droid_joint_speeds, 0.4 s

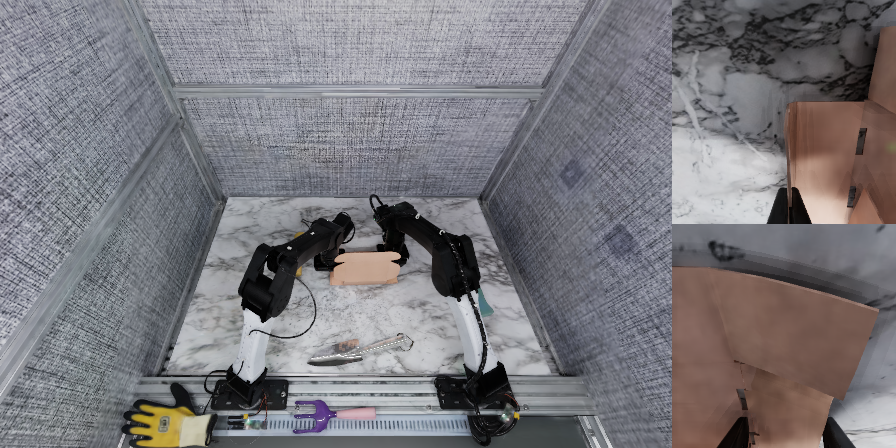R joints 23 139 119 -79 -5 20, 385 -119 16, -20 0 -98, 5 -100 -1, 43. L joints -31 122 95 -57 -4 -33, 371 93 35, 12 1 -99, 4 -100 -1, 2. Camera -124 72 881, 64 0 -77, 0 -100 0

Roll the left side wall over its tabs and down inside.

[-0.05, -0.06, -0.09, 0.07, -0.08, -0.06, 0.62, 0.00, 0.00, 0.00, 0.00, 0.00, 0.00, 1.00]
